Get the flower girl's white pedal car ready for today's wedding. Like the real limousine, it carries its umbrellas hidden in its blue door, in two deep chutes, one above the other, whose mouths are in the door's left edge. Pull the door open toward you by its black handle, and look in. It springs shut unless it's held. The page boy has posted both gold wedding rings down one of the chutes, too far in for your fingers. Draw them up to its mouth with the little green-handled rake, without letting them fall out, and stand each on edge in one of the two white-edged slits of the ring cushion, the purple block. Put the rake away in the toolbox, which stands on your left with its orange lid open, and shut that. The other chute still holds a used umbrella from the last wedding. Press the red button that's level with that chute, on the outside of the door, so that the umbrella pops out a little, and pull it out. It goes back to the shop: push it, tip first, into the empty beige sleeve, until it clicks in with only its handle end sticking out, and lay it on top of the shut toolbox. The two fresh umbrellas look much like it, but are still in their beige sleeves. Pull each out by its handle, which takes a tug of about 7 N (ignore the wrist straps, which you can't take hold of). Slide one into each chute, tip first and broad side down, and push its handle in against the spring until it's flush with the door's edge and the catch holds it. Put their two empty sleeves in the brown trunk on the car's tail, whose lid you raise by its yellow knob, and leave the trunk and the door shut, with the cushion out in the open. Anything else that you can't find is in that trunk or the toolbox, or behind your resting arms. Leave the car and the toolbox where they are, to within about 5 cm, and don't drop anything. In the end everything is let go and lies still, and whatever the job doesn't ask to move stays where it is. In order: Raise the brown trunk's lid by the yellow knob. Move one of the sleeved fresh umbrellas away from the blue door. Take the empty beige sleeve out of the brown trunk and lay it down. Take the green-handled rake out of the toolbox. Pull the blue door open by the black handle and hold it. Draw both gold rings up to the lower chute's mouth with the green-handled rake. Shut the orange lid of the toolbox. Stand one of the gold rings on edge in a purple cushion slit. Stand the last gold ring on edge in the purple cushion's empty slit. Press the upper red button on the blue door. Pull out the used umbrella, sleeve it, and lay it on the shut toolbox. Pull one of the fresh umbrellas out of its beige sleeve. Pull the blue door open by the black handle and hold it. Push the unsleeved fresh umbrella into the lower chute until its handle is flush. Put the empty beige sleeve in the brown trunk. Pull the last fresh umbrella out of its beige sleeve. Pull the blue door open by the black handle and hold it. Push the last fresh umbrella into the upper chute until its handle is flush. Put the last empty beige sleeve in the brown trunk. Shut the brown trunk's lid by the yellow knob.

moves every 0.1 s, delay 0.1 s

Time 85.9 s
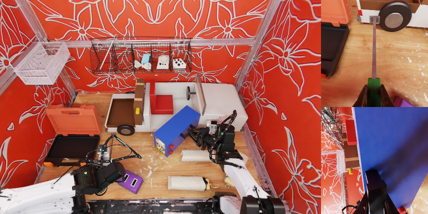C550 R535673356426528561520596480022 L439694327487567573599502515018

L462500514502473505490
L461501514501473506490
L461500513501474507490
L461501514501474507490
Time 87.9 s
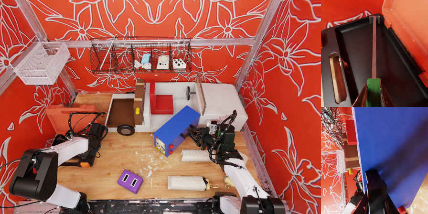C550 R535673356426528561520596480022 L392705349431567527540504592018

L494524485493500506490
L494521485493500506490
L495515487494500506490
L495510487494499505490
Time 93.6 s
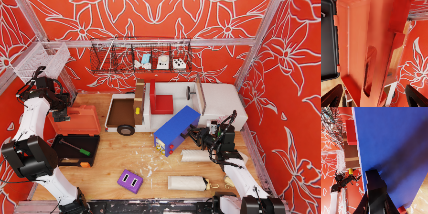C550 R535673356426528561520596480022 L381667384493588546487453587092

L498505505
L497504502500500500500
L497505502
L498505503
L498504503
L498505502
L498505502
L498505503
L498505502
L498505502
L498505502
L498505502
L498505502
L498505502
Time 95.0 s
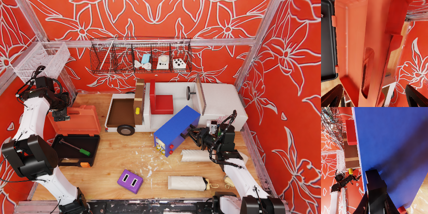C550 R535673356426528561520596480022 L380666385493588547487452587092

L499505501
L500505501
L500506501
L500506501
L501521503500501499500
L501535505501502499500
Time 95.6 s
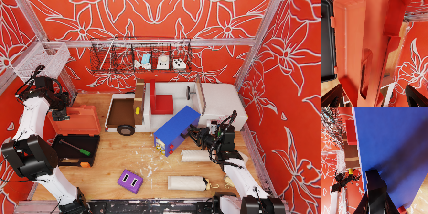C550 R535673356426528561520596480022 L380667385492587548487451586092

L501533504
L502516497502503499480
L502502492505503500480
L504495477504503499488
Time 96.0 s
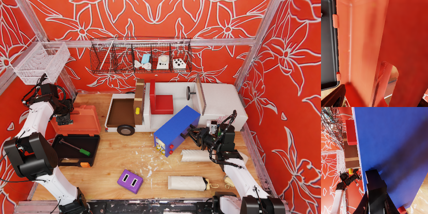C550 R535673356426528561520596480022 L380677384494589546487454588078

L506491464502503499500
L505488456503504499478
L505488454506504500479
L505494452510505500483
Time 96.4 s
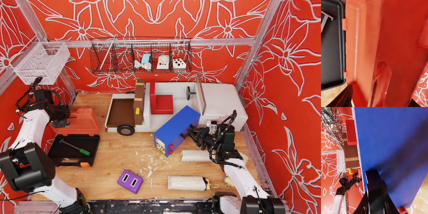C550 R535673356426528561520596480022 L379674375493586551488448585057

L505499454513505501494
L505499472511505501500
L505502477513506502495
L504505479515507503495
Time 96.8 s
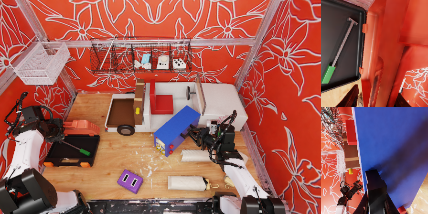C550 R535673356426528561520596480022 L379674359492580560489440579043

L504508479513506502500
L504506479515506503500
L504508481518507504500
L504510484515507503500
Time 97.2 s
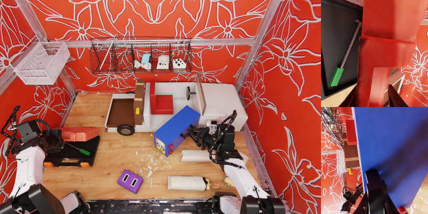C550 R535673356426528561520596480022 L379679349492574567489433573041

L505510485515507503500
L504510488516507504500
L504512487515506504500
L504514488513506504500
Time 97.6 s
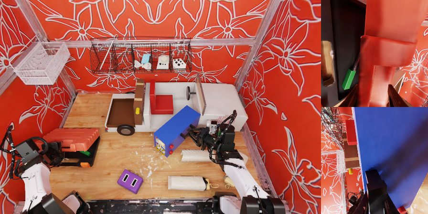C550 R535673356426528561520596480022 L379687340491567573489426566041

L504513491512506505500
L504518490511505504500
L504519491509504503500
L503512496508505503500
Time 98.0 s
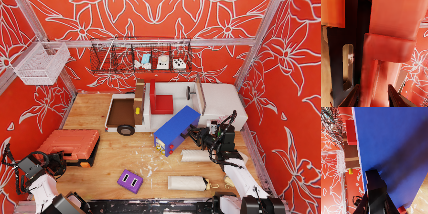C550 R535673356426528561520596480022 L379697334489563577488422562041

L503508500508505503500
L503506501508505503500
L504507501507505502500
L504505501506505502500
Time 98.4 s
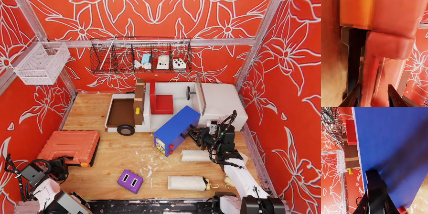C550 R535673356426528561520596480022 L380703331489561579487421559041

L504503502506505502500
L504501503506505502500
L504499504505505502500
L504496505505505502500
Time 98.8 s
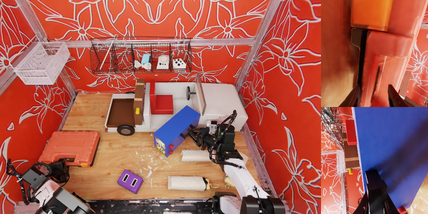C550 R535673356426528561520596480022 L380706330490560580486420558041

L500492505504503504500
L496489505504501505500
L496489505504501505500
L496490505503501505500
L497490505503502504500
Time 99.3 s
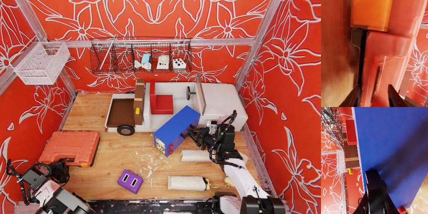C550 R535673356426528561520596480022 L380706330489559580487420558041

L497491505503502504500
L497491505504502504500
L497491505504502504500
L497491505503502504500
L497491505504502504500
L497491505504502504500
L497490505504502504500
L497491505503502504500
L497491505503502504500
L497490505504502504500
L506487497505506504500
L514483488507511504500
L516483480506509502500
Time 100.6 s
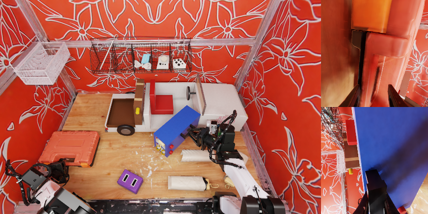C550 R535673356426528561520596480022 L379705328488559580488419557041

L519488477504508498500
L524481486499509497500
L528471495494511498500
L533459512494515502500
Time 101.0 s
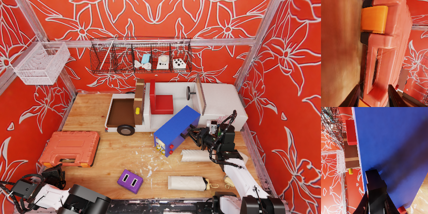C550 R535673356426528561520596480022 L380700321487558580490419557041

L534456520494515505500
L534465524496513505500
L529471525498509506500
L527480524500506505500
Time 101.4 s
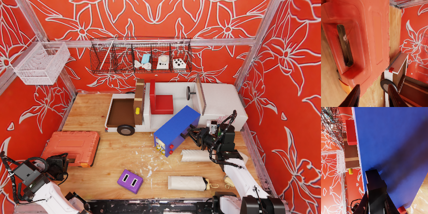C550 R535673356426528561520596480022 L391686329498560580512421560041

L526481525503505506500
L526486525506504506500
L527490525507504505500
L516494519506500503500
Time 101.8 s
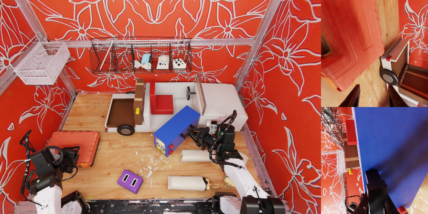C550 R535673356426528561520596480022 L406683337507559580526421556041

L517498518506500501500
L521497520508501501500
L523497519507503501500
L526495519509503500500
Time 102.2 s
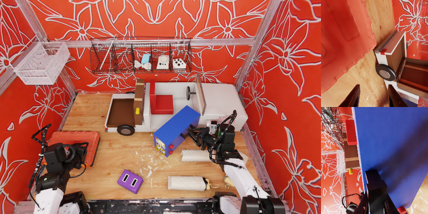C550 R535673356426528561520596480022 L413683340510557581530420552041

L527493520511502499500
L531494519511503499500
L534493518512504497500
L535490518513503496500
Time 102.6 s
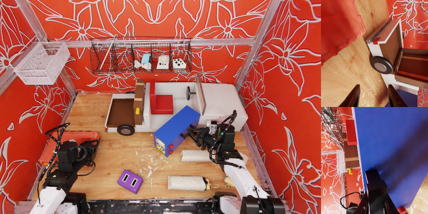C550 R535673356426528561520596480022 L425684345517552584535417544041

L539489517514505494500
L529488514512503495500
L529488511512503493500
L534488509512504492500
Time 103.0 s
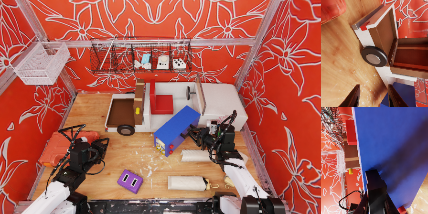C550 R535673356426528561520596480022 L436685348524545586535413535041

L544490507512507491500
L534491506510505493500
L534488504511505491500
L536487502512506489500
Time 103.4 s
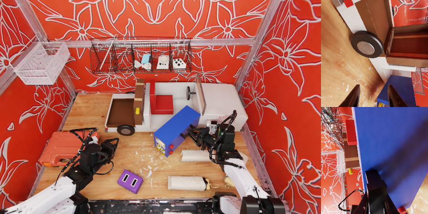C550 R535673356426528561520596480022 L447687349533541585535411529041

L543487500511508488500
L544488497510508487500
L545485495510509485500
L542482494511508484500
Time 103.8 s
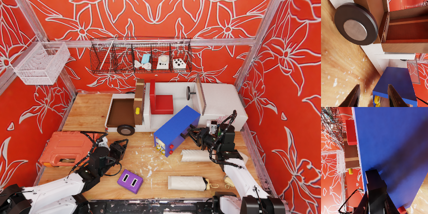C550 R535673356426528561520596480022 L460688348543534583531408522041

L542480493510508483500
L543478491509509482500
L545476489509510481500
L532476492508507484500
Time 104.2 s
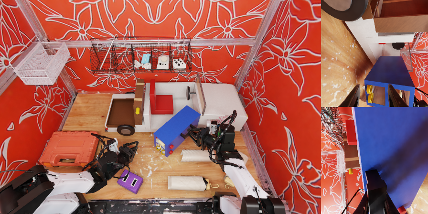C550 R535673356426528561520596480022 L475689345556525579522404514041

L534474491507507483500
L537472488507508481500
L545477484505511481500
L535493488503509488500
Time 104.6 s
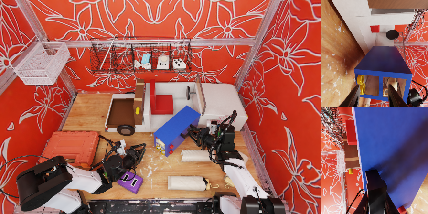C550 R535673356426528561520596480022 L484687341564517575514402511041

L523501494501506493500
L514508497500504497500
L512509497499504498500
L512508496500504499500
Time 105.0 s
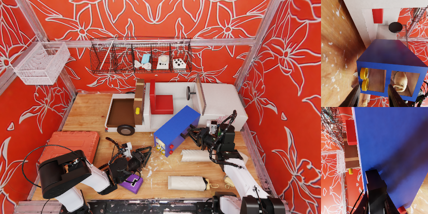C550 R535673356426528561520596480022 L489693340567518572513402512041

L512506496500504499500
L511500496501504498500
L511498498501503497500
L511498500501503497500
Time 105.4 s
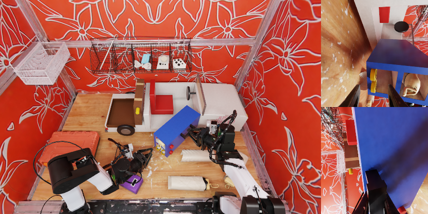C550 R535673356426528561520596480022 L490696340567520572515402513041

L511500502501503498500
L511501502501503498500
L510500503501503498500
L509500502501502498500
